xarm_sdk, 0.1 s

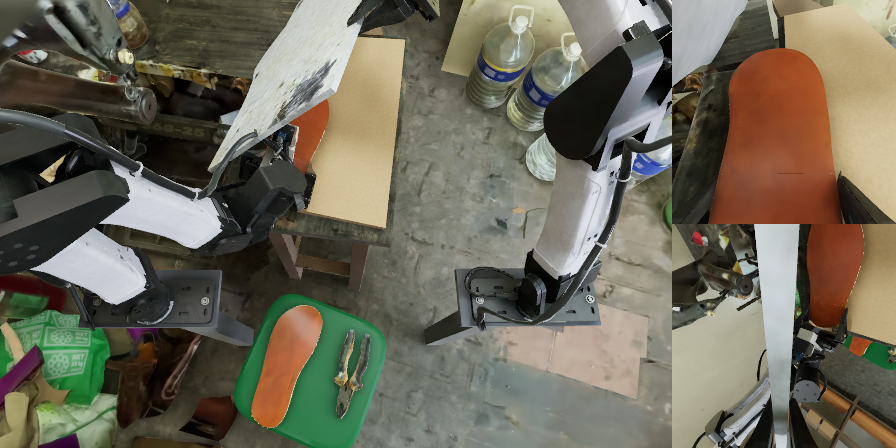R 318 -24 280, -16 72 -68, -33 -68 -65, 9. L 246 99 31, 83 -18 -53, -28 -95 -13, 81. Camera -117 2 716, 34 1 -94, 0 -100 -1
right.set_servo_cartesian([318.1, -23.8, 280.2, -136.1, 20.1, -7.2])
right.set_gripper_position(81)
left.set_servo_cartesian([246.4, 99.0, 31.0, -166.4, -56.9, -28.2])
left.set_gripper_position(752)

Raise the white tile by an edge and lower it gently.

right.set_servo_cartesian([319.4, -10.9, 283.8, -133.2, 21.4, -5.7])
right.set_gripper_position(0)
left.set_servo_cartesian([254.6, 83.8, 19.3, -167.6, -55.2, -30.6])
left.set_gripper_position(375)
